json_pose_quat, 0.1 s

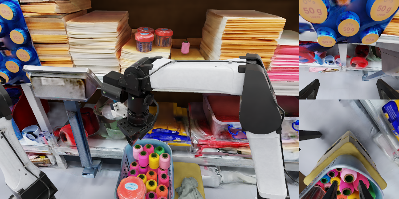R 163 66 -104, 11 12 -99, 74 -68 0, 36. L 278 577 40, 83 -4 -56, -1 -100 6, 94. Camera -246 -4 305, 84 5 -53, 5 -100 -2
{"right": {"position": [0.163, 0.066, -0.104], "rotation": [0.034, -0.913, -0.401, -0.075], "gripper": 0.036}, "left": {"position": [0.278, 0.577, 0.040], "rotation": [0.028, 0.882, 0.010, 0.470], "gripper": 0.094}}

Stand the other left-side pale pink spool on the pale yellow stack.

{"right": {"position": [0.163, 0.066, -0.105], "rotation": [0.034, -0.912, -0.401, -0.077]}, "left": {"gripper": 0.095}}
